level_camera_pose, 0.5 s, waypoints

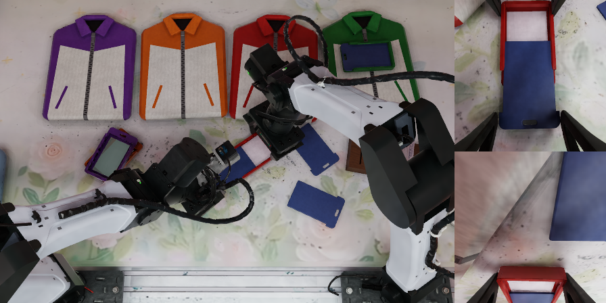R 69 855 289, -18 98 -13, 57 -1 -82, 66. L -44 847 209, 45 84 31, 57 0 -82, 67. Camera 872, -1 95 30, 100 1 0
R517714322482598487557499418066 L489712302545584531557500418067

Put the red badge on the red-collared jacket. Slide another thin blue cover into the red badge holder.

R517714322482598487557499418055 L496712307546583532558500418064
